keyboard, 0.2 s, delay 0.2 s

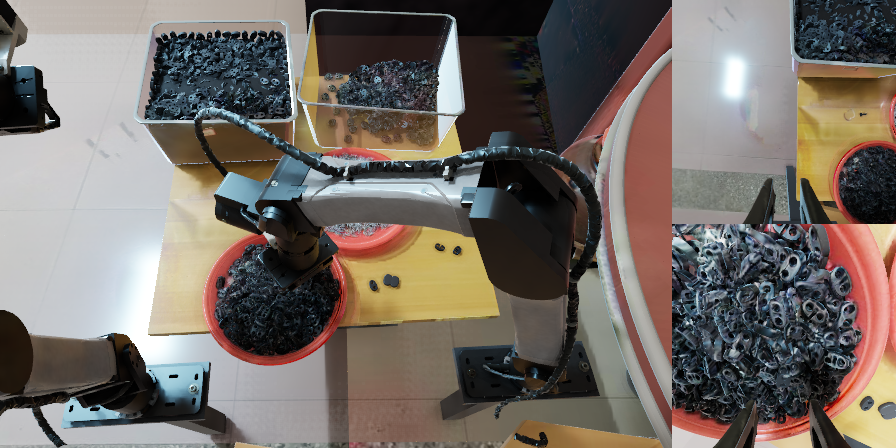R -54 643 274, -2 100 1, 78 1 62, 37. L -363 400 379, -2 88 48, 100 -2 8, 20. Camera 714, 0 87 50, 100 0 0

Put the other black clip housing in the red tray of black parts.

R> d24 f7 w3 q16 l1
